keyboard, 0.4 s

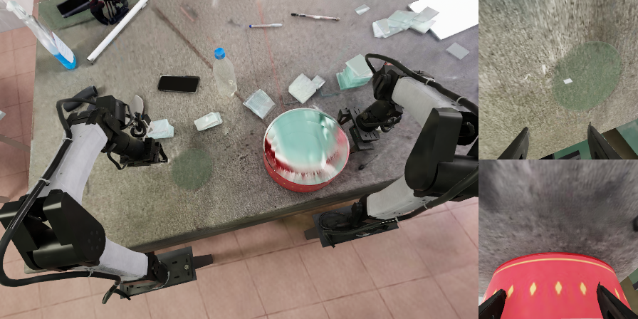R 260 718 317, -34 94 -8, 22 0 -98, 89. L -310 680 247, 25 97 0, 97 -25 2, 55. Camera 776, -8 94 34, 100 9 0

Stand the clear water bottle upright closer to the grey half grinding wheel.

R> a23 r1 s7 x1
